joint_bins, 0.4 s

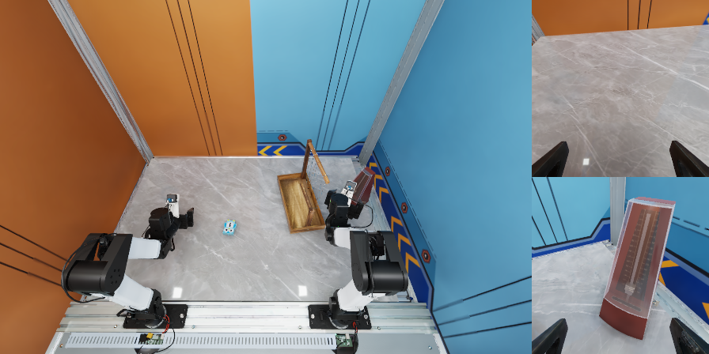R joints 0 91 32 41 31 7, 407 -394 123, 81 -51 -28, -52 -85 5, 93. L joints -2 90 21 43 -1 3, 382 300 61, 90 0 -44, -2 -100 -6, 93. Camera -125 -70 881, 64 1 -77, 0 -100 -1

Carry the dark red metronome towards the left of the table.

129 137 140 132 149 130 255 128 128 128 128 128 128 255
